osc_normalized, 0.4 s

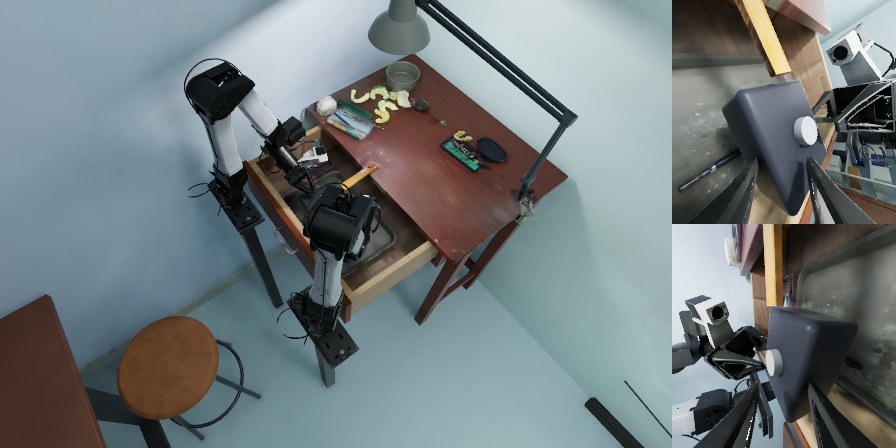R 214 34 14, 12 88 -45, 2 -46 -89, 52. L 212 128 1, 19 -81 -56, -39 -59 71, 51. Camera -129 -483 1002, 29 41 -87, 81 -58 -1

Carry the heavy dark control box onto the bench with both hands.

[-0.013, -0.008, 0.111, 0.000, -0.019, 0.004, -0.09, -0.003, 0.004, 0.097, 0.012, -0.020, 0.003, -0.05]
